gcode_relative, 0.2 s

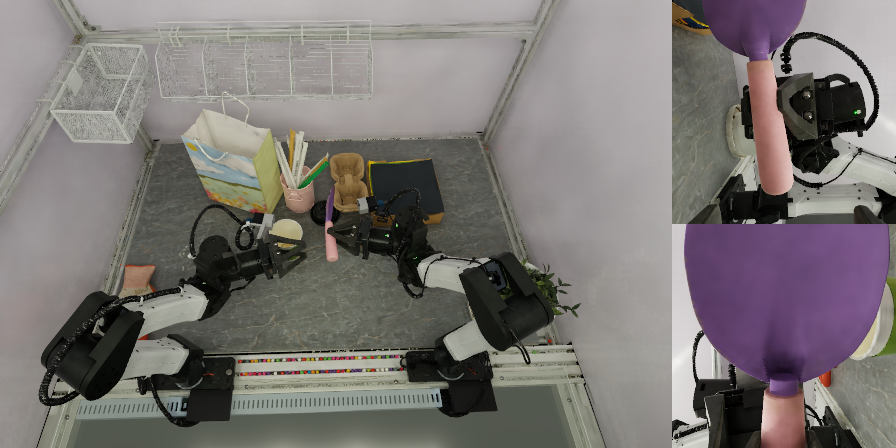R 271 -37 194, 25 96 -8, 1 -9 -100, 21. L 220 37 208, 26 -96 -2, -12 -6 99, 65. Camera -174 -30 955, 53 -2 -85, -3 -100 0

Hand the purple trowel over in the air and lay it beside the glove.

T1 G91 G1 X-0.2 Y-0.4 Z0.4 A0.0 B0.0 C0.0 S0.0
T2 G91 G1 X0.2 Y0.9 Z-0.4 A-0.3 B-0.1 C0.1 S65.1
